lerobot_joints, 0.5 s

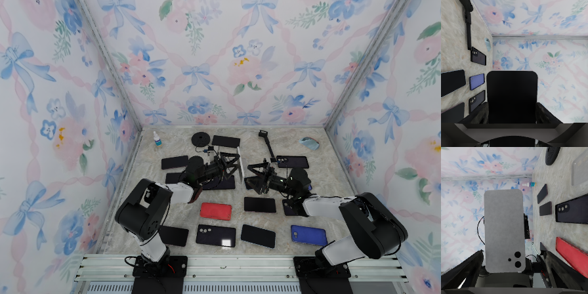R joints 25 88 28 59 -43 90, 296 -38 196, 37 93 -3, -5 -1 -100, 92. L joints -27 98 40 58 38 -89, 349 12 211, 42 -91 1, 0 0 100, 69. Camera -117 75 885, 63 0 -78, 0 -100 0
{"right_j1.pos": 25.0, "right_j2.pos": 88.2, "right_j3.pos": 27.6, "right_j4.pos": 58.5, "right_j5.pos": -43.0, "right_j6.pos": 90.5, "right_grip.pos": 100, "left_j1.pos": -26.9, "left_j2.pos": 97.6, "left_j3.pos": 40.0, "left_j4.pos": 57.7, "left_j5.pos": 38.2, "left_j6.pos": -89.3, "left_grip.pos": 75}

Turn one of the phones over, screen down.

{"right_j1.pos": 25.7, "right_j2.pos": 88.6, "right_j3.pos": 29.8, "right_j4.pos": 58.9, "right_j5.pos": -40.2, "right_j6.pos": 90.6, "right_grip.pos": 100, "left_j1.pos": -26.9, "left_j2.pos": 97.6, "left_j3.pos": 40.0, "left_j4.pos": 57.4, "left_j5.pos": 38.2, "left_j6.pos": -89.2, "left_grip.pos": 31}
